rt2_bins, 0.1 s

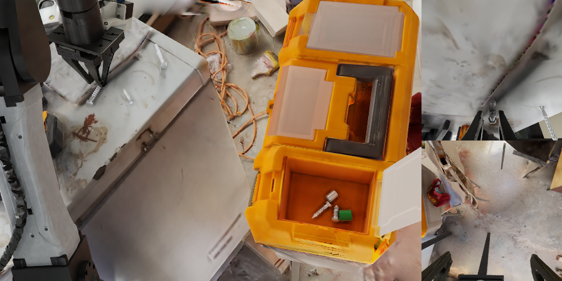R 276 -355 314, 47 -1 -88, -1 -100 0, 93. L 323 480 22, -31 0 -95, -1 -100 0, 20. Camera 5 13 713, 35 31 -88, 40 -90 -16

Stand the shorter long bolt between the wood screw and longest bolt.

0 128 128 128 128 128 128 0 128 128 128 128 128 128 198
